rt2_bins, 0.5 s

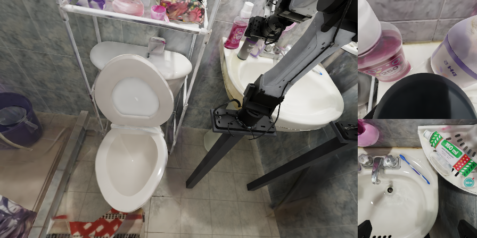R 276 -181 314, 47 -1 -88, -2 -100 0, 95. L 358 149 109, 69 -5 -72, -9 -100 -1, 72. Camera -314 519 449, 56 -14 -81, -1 -99 17

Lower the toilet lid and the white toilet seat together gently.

0 128 128 128 128 128 128 0 44 176 150 115 139 188 43
